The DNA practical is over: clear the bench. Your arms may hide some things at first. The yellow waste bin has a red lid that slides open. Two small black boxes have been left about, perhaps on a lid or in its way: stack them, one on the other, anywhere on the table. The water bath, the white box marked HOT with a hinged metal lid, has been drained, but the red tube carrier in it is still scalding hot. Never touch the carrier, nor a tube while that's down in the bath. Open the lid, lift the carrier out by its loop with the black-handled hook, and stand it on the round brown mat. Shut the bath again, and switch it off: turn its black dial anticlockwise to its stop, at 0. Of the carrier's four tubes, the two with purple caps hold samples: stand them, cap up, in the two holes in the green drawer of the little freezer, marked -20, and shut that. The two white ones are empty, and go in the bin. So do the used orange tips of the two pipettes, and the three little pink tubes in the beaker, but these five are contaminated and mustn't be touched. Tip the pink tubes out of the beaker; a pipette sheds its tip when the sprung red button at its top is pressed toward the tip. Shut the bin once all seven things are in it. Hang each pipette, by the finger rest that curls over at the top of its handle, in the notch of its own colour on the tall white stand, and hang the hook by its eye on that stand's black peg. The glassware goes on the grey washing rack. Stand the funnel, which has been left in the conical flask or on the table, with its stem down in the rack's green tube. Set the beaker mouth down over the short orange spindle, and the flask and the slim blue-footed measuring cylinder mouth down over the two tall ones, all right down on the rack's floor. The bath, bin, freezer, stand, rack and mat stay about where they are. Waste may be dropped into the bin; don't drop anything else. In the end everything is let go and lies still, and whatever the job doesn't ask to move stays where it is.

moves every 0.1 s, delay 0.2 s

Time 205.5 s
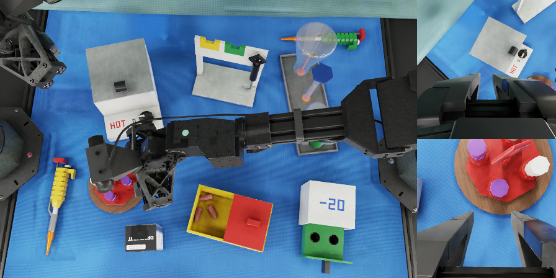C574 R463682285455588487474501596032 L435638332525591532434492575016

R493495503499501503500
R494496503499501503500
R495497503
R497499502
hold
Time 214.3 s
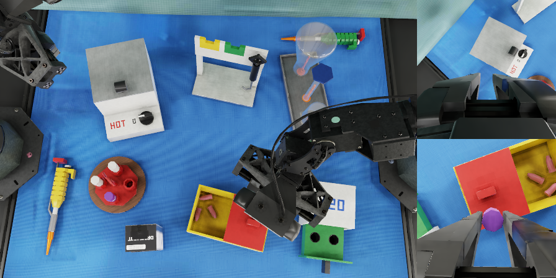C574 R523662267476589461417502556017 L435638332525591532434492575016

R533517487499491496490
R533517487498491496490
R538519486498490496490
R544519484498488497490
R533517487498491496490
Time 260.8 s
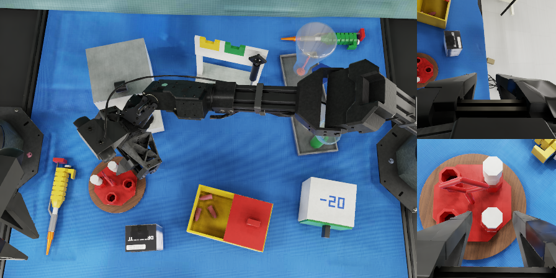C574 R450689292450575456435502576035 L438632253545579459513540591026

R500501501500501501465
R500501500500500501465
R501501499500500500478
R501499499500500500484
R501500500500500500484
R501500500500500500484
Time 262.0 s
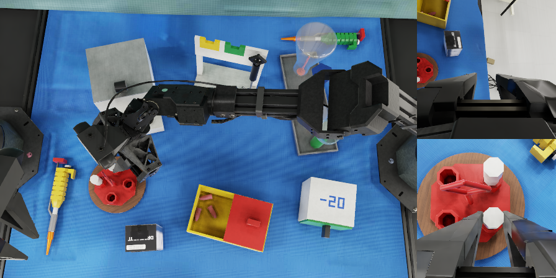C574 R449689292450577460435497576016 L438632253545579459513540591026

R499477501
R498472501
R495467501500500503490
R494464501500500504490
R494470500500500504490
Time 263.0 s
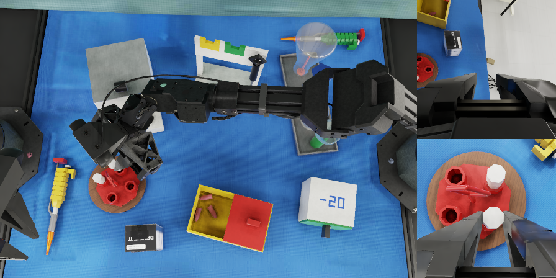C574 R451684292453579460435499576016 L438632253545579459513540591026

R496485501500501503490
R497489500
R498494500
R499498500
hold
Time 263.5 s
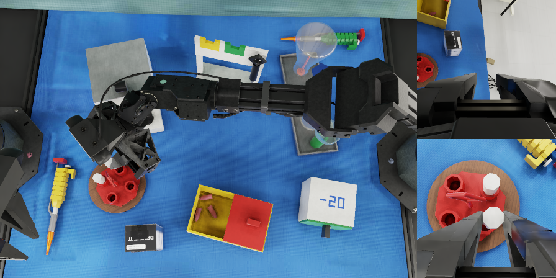C574 R450680292450577461435497576016 L438632253545579459513540591026

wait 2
R501489504 L490505508499500499500
R501478507501501499490 L480509516
R514475500503504494490 L475512521498500498500
R526480492504508490490 L475514522498500498500
R524490489504506491490 L482512515
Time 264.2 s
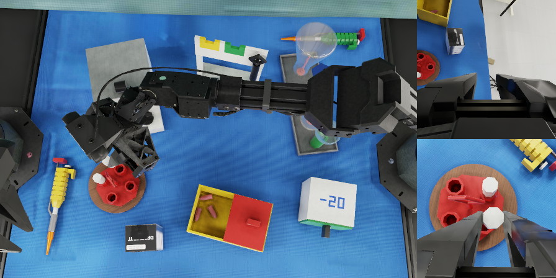C574 R450675292451578462436498577016 L434633257546578457513541590026

R528501480504504490490 L492507508
R534507478504505488490 L498506503
R538507479504506487490 L500504502
R540506478505506487490 L500504501
R541508480505506487490 L500503502
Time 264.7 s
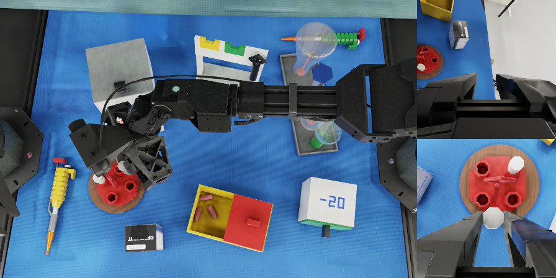C574 R461669287457586471446502584016 L428635261548576455514543589026

R541508481506506488490 L500503502
R541509482506506488490 L500503501
R542510482506507488490 L500502500
R541511483506507489490
R542511482506506489490
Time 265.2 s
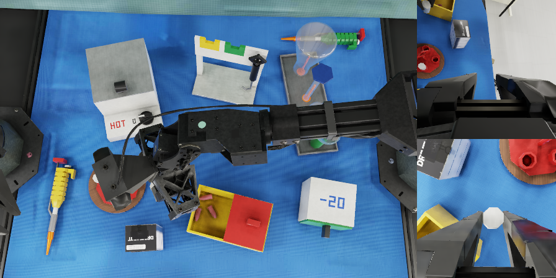C574 R476667277468593480458505590016 L428636262548576456514543589026

R542511484506507490490
R540512486506506490490
R530521491506505492490
R520528496505504493490
R514531499505504494490
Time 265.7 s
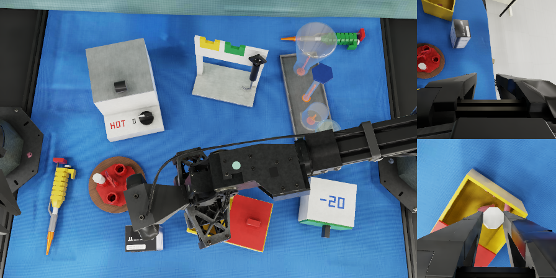C574 R491667268478597489469504595016 L428636262548576456514543589026

R510526501504503494490
R507526502503501495490
R506528502502499495490
R506529502502499495490
R506531503503499495490
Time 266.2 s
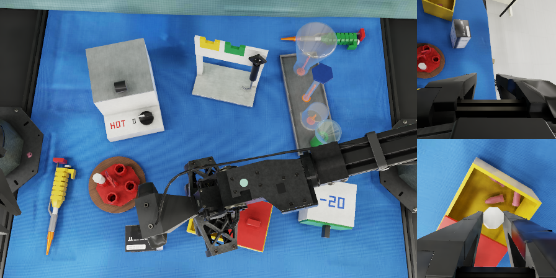C574 R495671267480598493475502597016 L428636262548576456514543589026

R506531503503499495490
R506532502502499495490
R506531502502499495490
R506528502502499495490
R507526502503499494490
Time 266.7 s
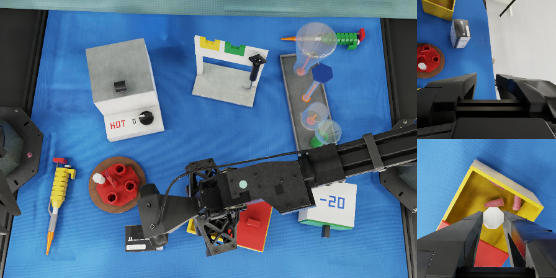C574 R494674267479597493475502597016 L428636262547576456514543589026

R506523503503499494490
R507523502502499494490
R506522502502499495490
R506521502502499495490
R505516502502499496490
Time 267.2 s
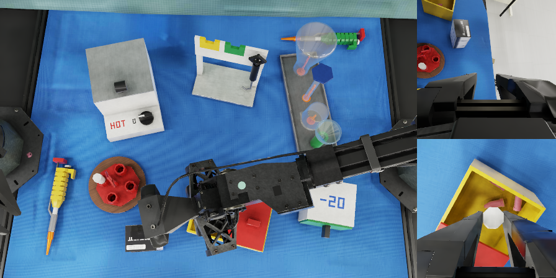C574 R495677267480598493475502597016 L428636262547576456514543589026

R503510501
R502506501
R501503501
hold
hold
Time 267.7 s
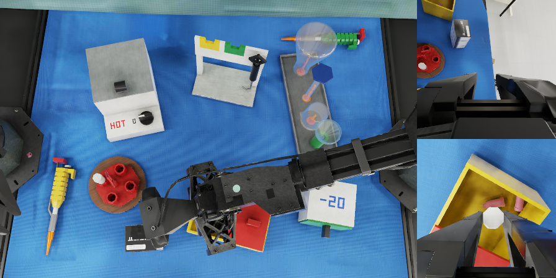C574 R496681267484598494474501597016 L428636262547576456514543589026

hold
R500500500500500500517
R500499500500500501517
R500500500500500500515
hold
hold
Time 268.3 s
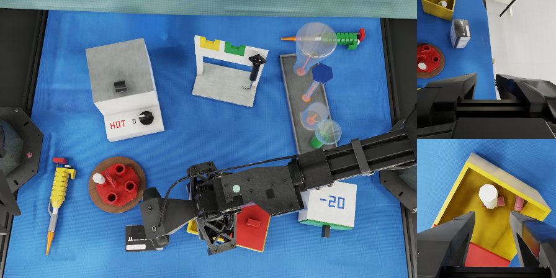C574 R496681268484599495474501597031 L428636262547576456514543589026

hold
hold
R501489500498501501500 L503513507504497500507
R503479501497502502500 L505528514508494501507
R503472501497503502500 L506533516509494500505
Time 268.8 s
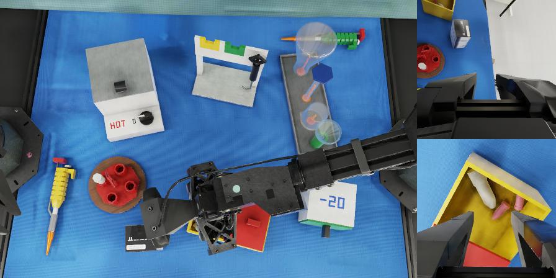C574 R496682268484599494474501597032 L429636262548577457513542590027

R499471506493506504500 L506535517510494501500
R494474512489509505500 L506536519510493501500
R491477517488511506500 L505535518510493501500
R487483523488511506500 L506535519510493500500
R485487524488511506500 L506536519511494500500
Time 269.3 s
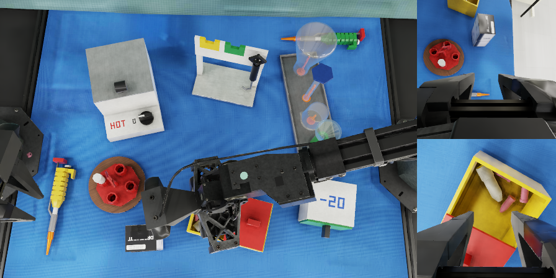C574 R496674268482597487480509597032 L431650269550582473503530595033

R484489524489511505500 L506535519510494501500
R483488525488511505500 L505535520510494501500
R482489525488511506500 L505535522510493501500
R482489525489511506500 L505534523510493501500
R482490525489512505500 L507534523510494501500
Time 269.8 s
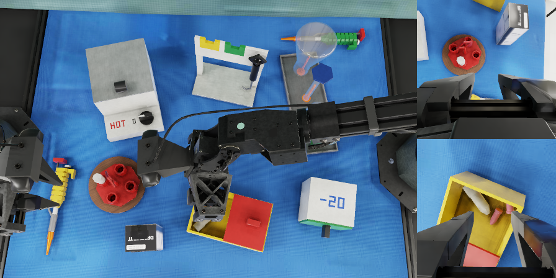C574 R491671277473593474493525597032 L433666276551585489494516599033

R482491524488512505500 L509535522510494502500
R481492523488511505500 L509533521510494502500
R478491529487512506500 L506520514506496501500
R475490532485514507500 L502509509503498500500
R473490537484516507500 L501502505
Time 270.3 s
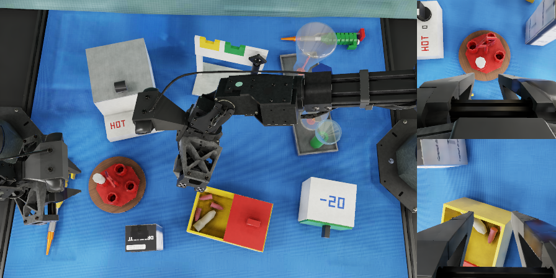C574 R485669287462585464506541591032 L437680284550587505485502599033

R472489538483516508500 L500501505
R472489538483516508500 L500501504
R473489538483516508500 L499501504
R481492527489511506500 L499501503
R484491524490510506500 L500500502
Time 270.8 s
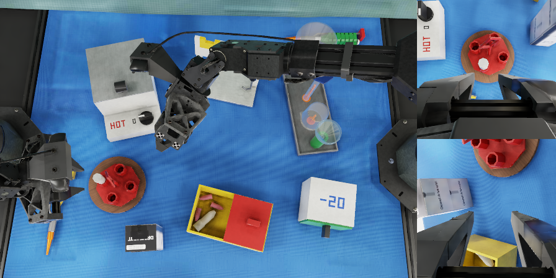C574 R475666302446571456520562576032 L437681285550586507485501599033

R484491522490510506500
R484491522490509506500
R488492520494507504500
R490492518495506504500
R490492515495506504500
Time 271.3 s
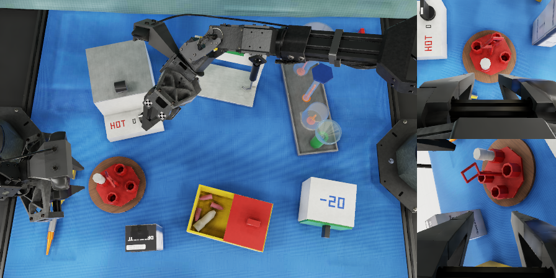C574 R469665310435561454525574563032 L437682285550586508483501599033

R491493515495506504500
R492492515496505504500
R493493514496504503500
R492492513496504503500
R493492513496504503500
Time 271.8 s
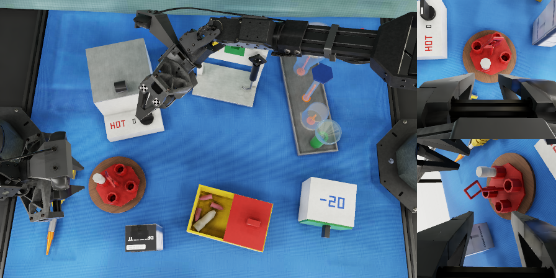C574 R467665315431556455527579556032 L437682285550586508483501599033

R494492512496504503500
R495493510498503503500
R497494508499502502500
R497494507
R498494507
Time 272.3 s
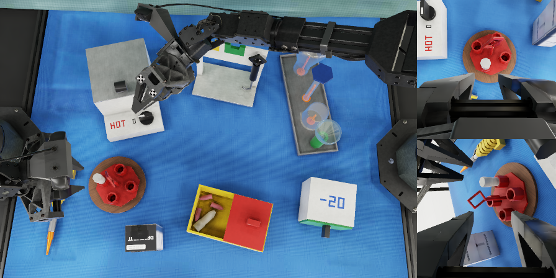C574 R465664317428553455527582551032 L437682285550586508483501599033

R498493506
R498493506
R499495505
R499496503
R499497501
R500498500
hold
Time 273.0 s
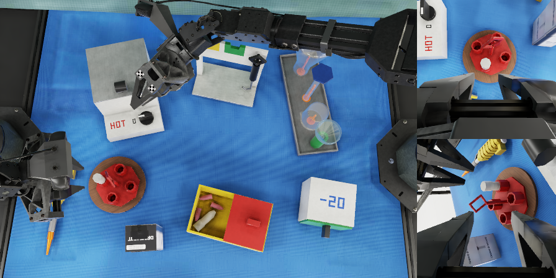C574 R465663319427552456527582551032 L437682285550586508483501599033

hold
L505505502
L511509502
L513512503
L511513503
L508512502
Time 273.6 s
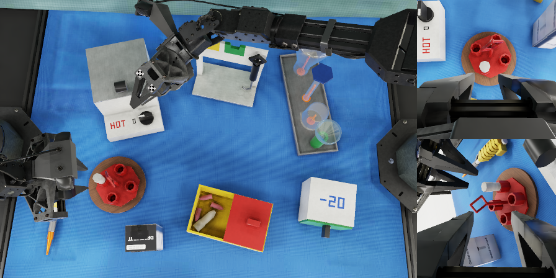C574 R465663319427551456527582551032 L439683286550586507484501599033

L504508502
L502507502
L503508502
L503509503
L503509503
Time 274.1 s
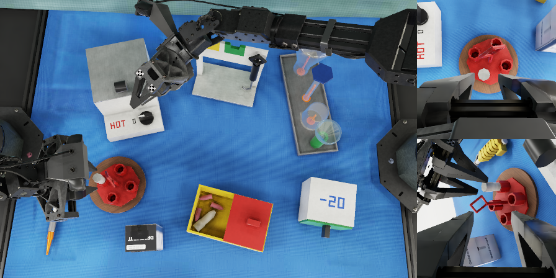C574 R465663319427551456527582551032 L442687286550586507484501599033

L503509503
L502506502
L500503502
L499502502
L499501502
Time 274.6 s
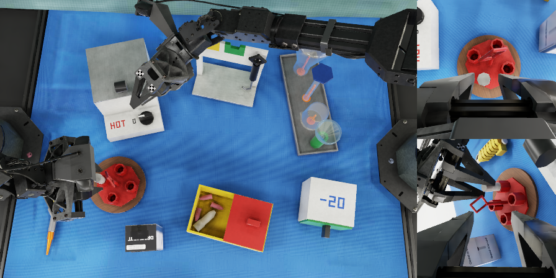C574 R465663319427551456527582551032 L444690286550586507484501599033

L499501502
L498501502
L498501502
hold
hold
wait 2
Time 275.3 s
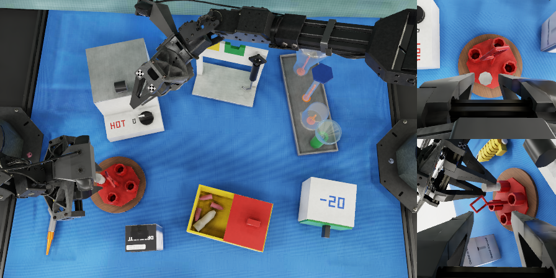C574 R465663319427551456527582551032 L443690287550587508484500599033

L500500500500500500467
L500500500500500500467
L501500500500500500481
L501500499500500500484
L500500500500500501484
L500500500500501500484
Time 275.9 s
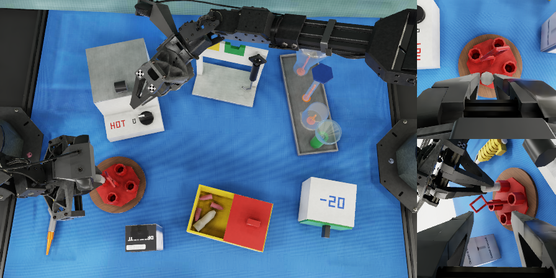C574 R465663319427551456527582551032 L443690287550586508484501599017

L501501499501500503490
L502501499502500506490
L503496499502500505490
L501492499501500503490
L501487499
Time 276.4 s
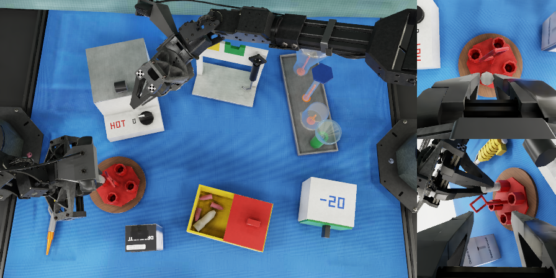C574 R465663319427551456527582551032 L444690287546588509484499599017

L503483499
L504481498
L504481498
L504480498
L503480498
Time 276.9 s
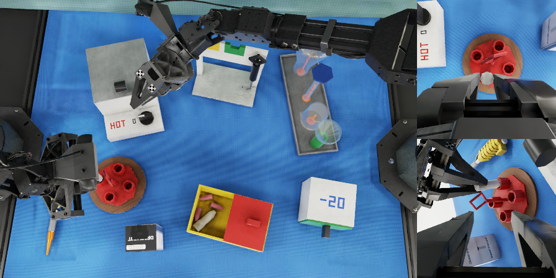C574 R465663319427551456527582551032 L443686287544589510484497599017

L504485498
L504491498
L504494498
L504495498
L504495498
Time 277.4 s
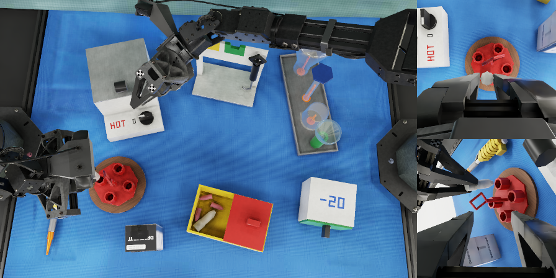C574 R465663319427551456527582551032 L443682287544589510484497599017

L504495498
L504496498
L502498499
hold
hold
